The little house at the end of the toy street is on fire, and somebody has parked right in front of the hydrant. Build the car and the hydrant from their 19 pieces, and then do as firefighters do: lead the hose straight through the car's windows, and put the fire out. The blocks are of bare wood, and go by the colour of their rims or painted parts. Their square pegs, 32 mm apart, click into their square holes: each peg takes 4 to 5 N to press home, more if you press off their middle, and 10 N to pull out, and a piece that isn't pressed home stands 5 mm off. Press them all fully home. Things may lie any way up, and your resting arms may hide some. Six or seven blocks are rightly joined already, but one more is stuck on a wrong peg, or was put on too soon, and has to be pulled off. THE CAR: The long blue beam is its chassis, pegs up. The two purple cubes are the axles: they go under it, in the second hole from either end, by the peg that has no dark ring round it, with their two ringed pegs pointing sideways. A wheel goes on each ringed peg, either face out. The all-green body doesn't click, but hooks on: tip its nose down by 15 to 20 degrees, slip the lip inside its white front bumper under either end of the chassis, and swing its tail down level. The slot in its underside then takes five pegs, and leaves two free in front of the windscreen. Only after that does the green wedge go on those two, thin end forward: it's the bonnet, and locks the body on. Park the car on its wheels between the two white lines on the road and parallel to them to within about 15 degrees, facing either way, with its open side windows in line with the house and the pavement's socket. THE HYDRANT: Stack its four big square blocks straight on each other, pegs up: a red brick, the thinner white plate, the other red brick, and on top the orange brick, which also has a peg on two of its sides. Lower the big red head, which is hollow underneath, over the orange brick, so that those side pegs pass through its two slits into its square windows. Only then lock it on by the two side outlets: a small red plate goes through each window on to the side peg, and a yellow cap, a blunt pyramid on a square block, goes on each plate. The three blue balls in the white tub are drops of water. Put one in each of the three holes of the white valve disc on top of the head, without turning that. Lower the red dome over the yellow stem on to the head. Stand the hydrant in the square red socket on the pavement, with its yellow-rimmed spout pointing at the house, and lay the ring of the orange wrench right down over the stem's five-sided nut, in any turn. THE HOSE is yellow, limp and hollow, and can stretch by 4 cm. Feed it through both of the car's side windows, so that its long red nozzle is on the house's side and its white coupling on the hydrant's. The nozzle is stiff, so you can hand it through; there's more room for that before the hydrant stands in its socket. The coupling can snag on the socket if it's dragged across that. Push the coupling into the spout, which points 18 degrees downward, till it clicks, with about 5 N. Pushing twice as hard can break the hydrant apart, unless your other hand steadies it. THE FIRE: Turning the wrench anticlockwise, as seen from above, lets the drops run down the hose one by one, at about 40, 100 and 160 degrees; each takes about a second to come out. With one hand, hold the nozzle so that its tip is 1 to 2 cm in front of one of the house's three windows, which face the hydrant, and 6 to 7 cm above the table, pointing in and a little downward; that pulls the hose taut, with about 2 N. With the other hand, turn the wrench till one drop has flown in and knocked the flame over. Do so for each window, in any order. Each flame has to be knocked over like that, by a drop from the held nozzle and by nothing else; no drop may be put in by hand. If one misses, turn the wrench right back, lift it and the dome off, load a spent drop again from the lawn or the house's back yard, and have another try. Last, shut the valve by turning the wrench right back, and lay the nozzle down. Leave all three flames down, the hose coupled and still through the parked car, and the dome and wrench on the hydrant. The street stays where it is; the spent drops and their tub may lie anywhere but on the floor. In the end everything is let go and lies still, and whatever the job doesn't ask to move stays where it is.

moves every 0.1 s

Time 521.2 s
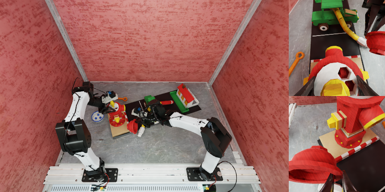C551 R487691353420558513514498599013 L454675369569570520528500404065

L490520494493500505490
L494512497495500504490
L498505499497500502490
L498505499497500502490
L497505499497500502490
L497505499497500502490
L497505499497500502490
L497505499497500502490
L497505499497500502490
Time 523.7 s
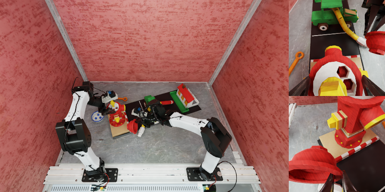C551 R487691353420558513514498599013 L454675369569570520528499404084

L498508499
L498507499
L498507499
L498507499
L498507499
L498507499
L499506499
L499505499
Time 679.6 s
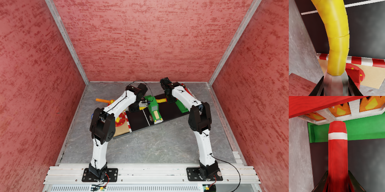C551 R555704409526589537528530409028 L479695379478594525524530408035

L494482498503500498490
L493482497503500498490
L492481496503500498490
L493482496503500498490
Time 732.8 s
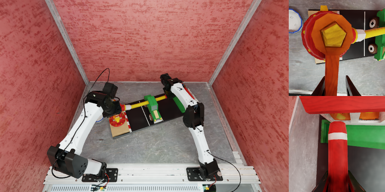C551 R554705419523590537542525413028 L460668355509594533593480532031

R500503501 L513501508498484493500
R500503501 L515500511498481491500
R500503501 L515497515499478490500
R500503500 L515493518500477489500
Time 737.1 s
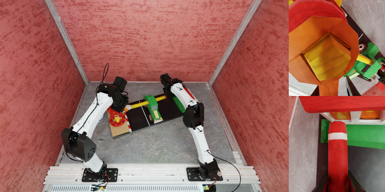C551 R554705419523590537542525413028 L469670366511595529545469584031

L501494507504500500500
L501494507504500500500
L501494507504500500500
L501494508504500500500
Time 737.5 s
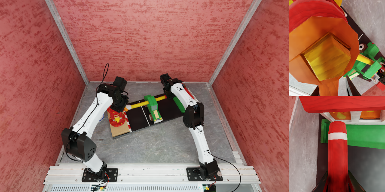C551 R554705419523590537542525413028 L469670366511595529545469584031

L501494507504500500500
L501495507503500500500
L500496506
L500496505
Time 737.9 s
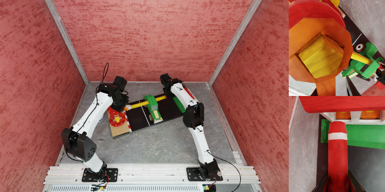C551 R554705419523590537542525413028 L470669367512595530545468584031

L500497504
L500497504
L500497504
L500497504
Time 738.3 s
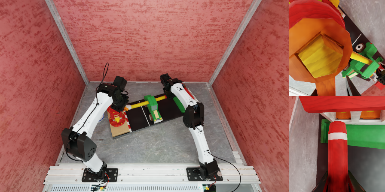C551 R554705419523590537542525413028 L470669367512595530545468584031

L500497504
L500497504
L500498504
L499498503
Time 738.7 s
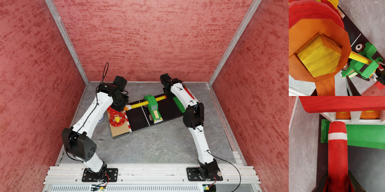C551 R554705419523590537542525413028 L470669367512595530545468583031

L499498503
L499498498503506502500
L497498494504512504500
L495498489505519507500
L493498484505523508500
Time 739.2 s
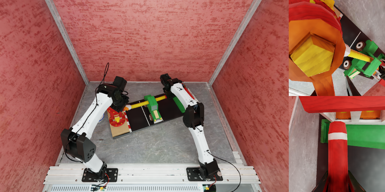C551 R554705419523590537542525413028 L470669367512594532554467578031

L490498480505525510500
L488500478503526511500
L486503477502526511500
L485504478501526512500
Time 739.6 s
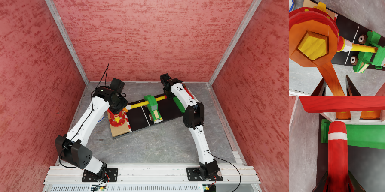C551 R554705419523590537542525413028 L468667362512593535573468560031

L483505478501527512500
L481505479501526513500
L478506478500526513500
L478506478499526513500
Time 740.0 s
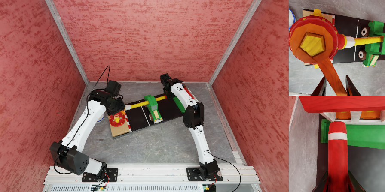C551 R554705419523590537542525413028 L465666360512592537586472542031

L476507479499526514500
L476508479498526514500
L476508479497526515500
L475508481497526515500
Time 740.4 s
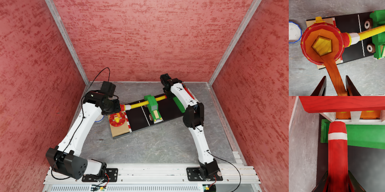C551 R554705419523590537542525413028 L459665357511592538596481519031

L475509482497526515500
L475509484497526515500
L476509486497526515500
L477509488497526515500
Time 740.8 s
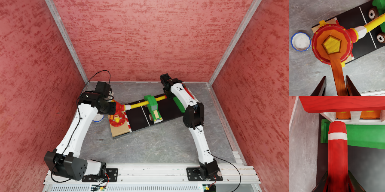C551 R554705419523590537542525413028 L452665356507592538600495493031

L478509490497526515500
L478509491498526515500
L479510493497526515500
L479510495497526515500
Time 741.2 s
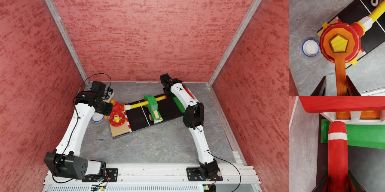C551 R554705419523590537542525413028 L447666357505593538596506473031

L480510497497526514500
L481510500497526514500
L482510503496526514500
L483510505496526514500
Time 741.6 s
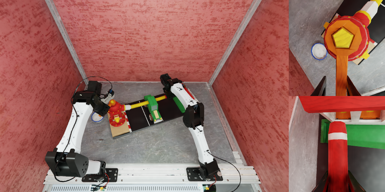C551 R554705419523590537542525413028 L442667358502593537586518451031

L485507508497526513500
L486504510498526512500
L487503512499526512500
L488503513499526512500
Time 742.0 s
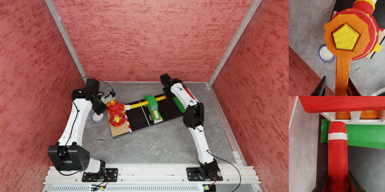C551 R554705419523590537542525413028 L438668361500594535569526432031

R496504499 L489503514499526511500
R492508497500501501490 L490502516499526511500
R489512496 L492502517499526511500
R486516494499501502490 L494502517499526510500
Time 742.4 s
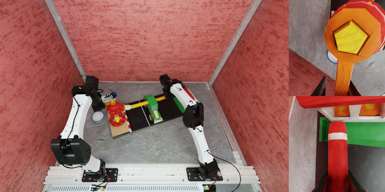C551 R553707418523590536541525412028 L435668367498594534543532416031

R485516495 L496502517499526510500
R484515495499500503490 L496502517499526509500
R484516495499500503490 L499503516499525509500
R484517494498500503490 L500503514499524508500
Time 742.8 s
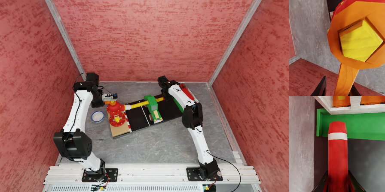C551 R550709418521591536540526412028 L434668372497594534519534408031

R486516494498500502490 L501503510499519506500
R487517493497500502490 L502503509499517505500
R488518492497499501490 L503503508499515504500
R488519492496499501490 L504503508499515504500
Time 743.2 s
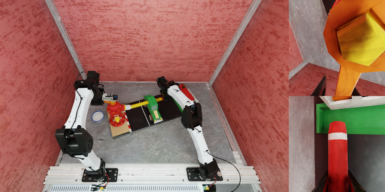C551 R548710418520591537538527412028 L433668375497594535503535406031

R489519492496499501490 L504503506499511502500
R491517491496498500490 L504502506499511502500
R492516491495498500490 L505502506499512502500
R493516491495498499490 L505502505499510502500
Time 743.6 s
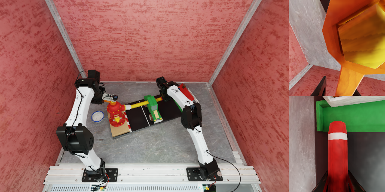C551 R547711418519591538537529412028 L433668378497594535493535407031

R494516490495498499490 L504503502498507501500
R493515491495497499490 L504503499498505500500
R493515491495497499490 L503503498498503499500
R494515491495497499490 L503503498498502499500
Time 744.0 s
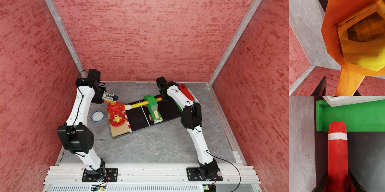C551 R547711418519591538537529412028 L434668379497594535487535407031

R494515491495497499490 L503503498
R493515491495497499490 L503503498
R494515491495497499490 L503503498
R494515491495497499490 L503503497
R494515491495497499490 L503503498
R494515491495497499490 L503503498
R494515491495497499490 L503503498
R495514491495497499490 L503503497
R495514491495498499490 L503503497
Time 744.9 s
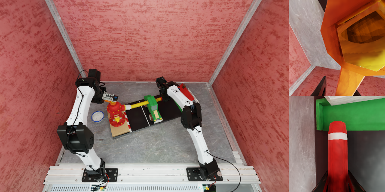C551 R546711418519591538537529412028 L434668379497594535487534407031

R496514491495498499490 L503503497
R496514492496498499490 L503503498
R496514492496498499490 L503503497
R496514492495498499490 L503503498
R496513491495498498490 L503503497
R496512491495498498490 L503503498
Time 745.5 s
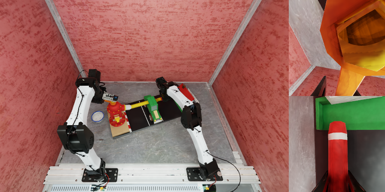C551 R546712418518591538537529412028 L434668379497594535487534407031

R497512491495498498490 L503503497
R497512491496498498490 L503503497
R497512491496498498490 L503503498
R497512491496498498490 L503503498
R497512491495498498490 L503503497
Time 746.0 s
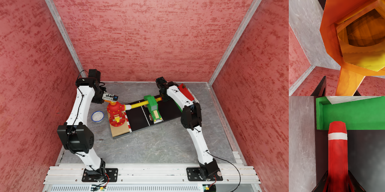C551 R546712418518591538537530412028 L434668379497594535487534407031

R498512491495498498490 L503503497
R497512490495498498490 L503503497
R498506495498499499490 L503503497
R500500500500500500490 L503503497
R500500499500500500517 L503503497
R499500499500500500517 L503503498
R500501498500500500516 L502503498
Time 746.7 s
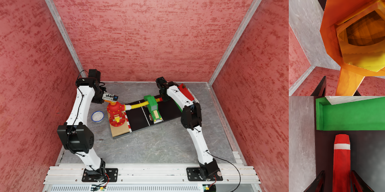C551 R546712418519591538537529412043 L434668379497594535487534407031

R499501498 L502502498
R498501498 L502502498
R497498499 L502502498
R497498499 L501502498
R497497499 L501502498
R497497499 L501502498
R496497500 L501502498
R496497500 L501502498
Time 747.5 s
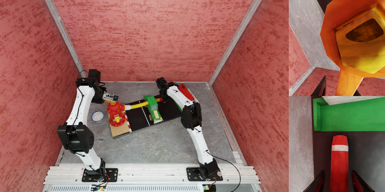C551 R547713418519591537537528411044 L434668379498594534486534407031

R496497499 L501502498
R496497500 L500502499
R497497500
R496497500
R496497500
R496497500
R496497500
R496497500
R497497500
R497497500
R497497500
R497497500
R497497500
R497497500
R497497500
R497497500
R498497500
R499498500
R499498500
R500498500
R500498499
R500498499
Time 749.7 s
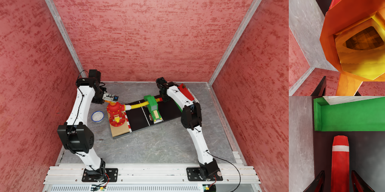C551 R547713418519591537536529411044 L435669378498594534486533407031

R499497499
R499496500
R499495500
R497484495500499500500 L499498496501496498500
R495474490 L497496491501491496500
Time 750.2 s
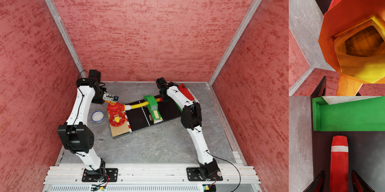C551 R547713418519591537537528411044 L435669378498594533487533407031

R495462483500493499500 L497492489501488495500
R495452477501487497500 L496484487503487495500
R500444467501481496500 L496472485503490497500
R504440463502478496500 L497463482503493498500
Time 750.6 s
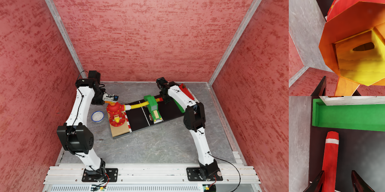C551 R547707411520592535544523413044 L434670376499595531496531405031

R507446462503477496500 L498459482503495499500
R506455465503476497500 L498458482503496499500
R501469474503480498500 L498468483502497500500
R500476474502480499500 L498471483
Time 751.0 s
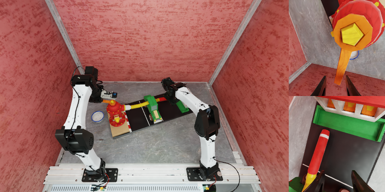C551 R552694398518590538561520423044 L435660374499594534498534406031

R500479470501479499500 L498474483
R498482474501483500500 L498477486
R498478475503483500500 L498480488
R497480477503483501500 L498484489
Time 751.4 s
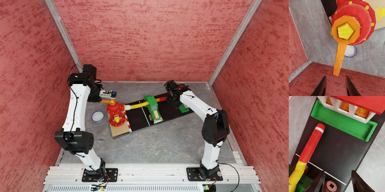C551 R555691389516590540573516434044 L435655371499594534499534406031

R498486477502485500500 L498484491
R497486480502486501500 L497488493
R496487483502487501500 L497492495
R496489484502488502500 L497495496
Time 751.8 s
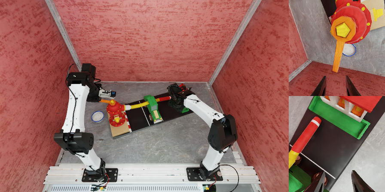C551 R558690382514590541580514442044 L435653370499594534499534406031

R495489486502489502500 L497494497
R494489489502491503500 L498494498
R494490490502492503500 L497494498
R494491490502492503500 L497494498
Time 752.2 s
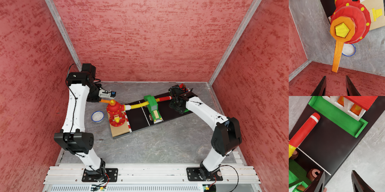C551 R558690379513590541584512447044 L435653370499594533499533406031

R494491489502492503500 L497494498
R494490490502492503500 L497494498
R493490493503493503500 L497494498
R493490496503495503500 L497494498
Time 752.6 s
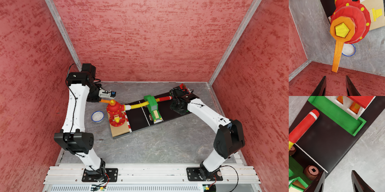C551 R559690376512590541586512450044 L435653369499594533499533406031

R492491497502496503500 L497494498
R492491498502496504500 L498495499
R493491498502496504500 L498497499
R493491499502497504500 L499498499
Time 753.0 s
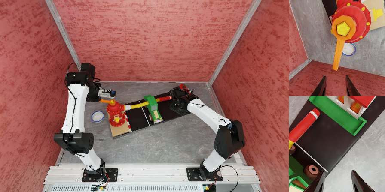C551 R559690376511590541586512451044 L434652369499594534500534406031

R493491499502497504500
R494491499502497504500
R493491499502497504500
R494491499502497504500
R494491499502497504500
R494491499502497504500
R494491499502497504500
R494491499502497504500
R495491499502498503500
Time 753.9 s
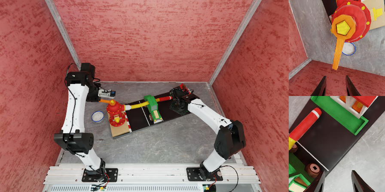C551 R558689376509590542587514452044 L434651369498594534500534406031

R496493499502498502500
R497497500
R498499500
hold
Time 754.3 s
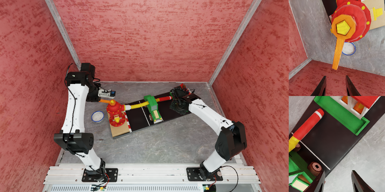C551 R558688376508590543587515453044 L434651369498594534500534406031

hold
hold
hold
hold
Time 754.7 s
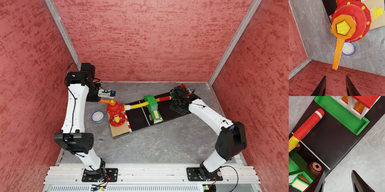C551 R557688376507590543587515453044 L434651369498594534500534406031

hold
hold
hold
hold
